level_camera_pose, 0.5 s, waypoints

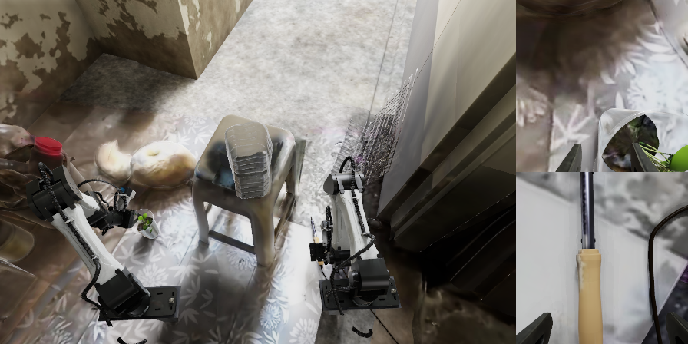R 248 1176 353, -4 92 40, 100 1 9, 93. L -504 1085 460, 27 86 43, 94 -14 -30, 39. Camera 1219, -1 85 52, 100 1 0
R562794338496592540600501509093 L374771365527586543594486470039

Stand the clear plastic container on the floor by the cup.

R559769354470584546592511539094 L387732366531584544593484466040
